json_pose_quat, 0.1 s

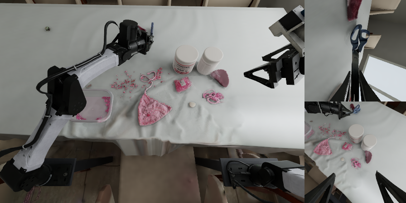R 305 -321 260, 49 38 -78, 60 -80 -1, 88. L 626 -12 71, 72 -58 -39, 41 -10 91, 17. Camera 80 -21 554, 37 1 -93, 0 -100 -1
{"right": {"position": [0.305, -0.321, 0.260], "rotation": [0.110, -0.897, -0.294, -0.311], "gripper": 0.088}, "left": {"position": [0.626, -0.012, 0.071], "rotation": [0.519, 0.715, 0.426, 0.194], "gripper": 0.017}}

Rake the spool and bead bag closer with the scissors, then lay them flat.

{"right": {"rotation": [0.110, -0.897, -0.295, -0.311]}, "left": {"position": [0.628, -0.012, 0.072], "rotation": [0.519, 0.715, 0.423, 0.200], "gripper": 0.000}}
